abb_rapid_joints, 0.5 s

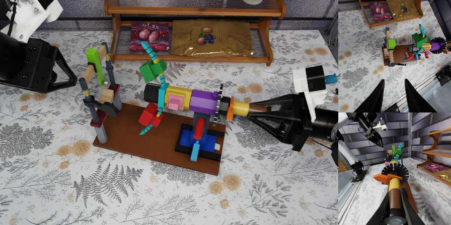R joints -7 81 23 44 -82 -7, 274 -171 173, 27 96 -4, 95 -27 -14, 23. L joints -17 74 84 -68 15 -1, 277 174 268, 40 -39 -83, -40 -89 23, 44. Camera -30 4 590, 59 -2 -81, -2 -100 1
T_ROB_R: MoveAbsJ [-7.2,81.3,22.8,43.5,-81.8,-6.9], vmax, fine, tool0;
T_ROB_R: g_MoveTo 23.3;
T_ROB_L: MoveAbsJ [-17.2,74.4,84.0,-68.4,15.1,-1.3], vmax, fine, tool0;
T_ROB_L: g_MoveTo 43.6;

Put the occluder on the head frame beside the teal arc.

T_ROB_R: MoveAbsJ [-7.2,79.7,23.5,39.4,-81.9,36.7], vmax, fine, tool0;
T_ROB_R: g_MoveTo 0.0;
T_ROB_L: g_MoveTo 43.4;
